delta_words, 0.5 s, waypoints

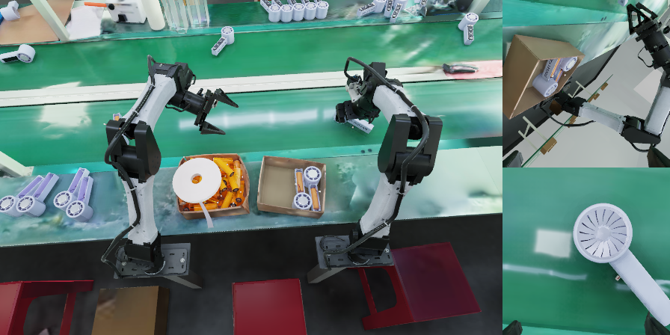R 338 803 624, -5 93 36, 98 -1 18, 88. L -85 686 528, 89 41 -19, 45 -75 49, 91. Camera 899, -2 89 46, 100 2 0

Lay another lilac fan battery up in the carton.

R right 2 down 4 away 36 tipaway 5 ccw 9 tipleft 3 open 1 L right 0 tipaway 0 open 1
